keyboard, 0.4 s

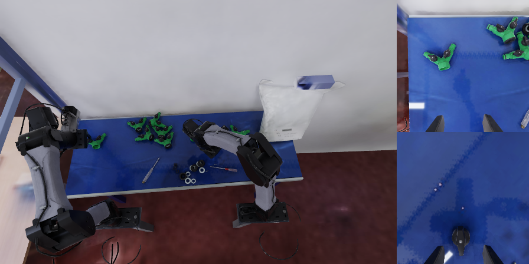R 59 918 388, 23 95 22, 69 0 -72, 41. L -441 718 349, -1 88 48, 100 -1 4, 41. Camera 951, 0 89 46, 100 0 0

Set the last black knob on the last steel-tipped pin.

R> d1 f10 w1
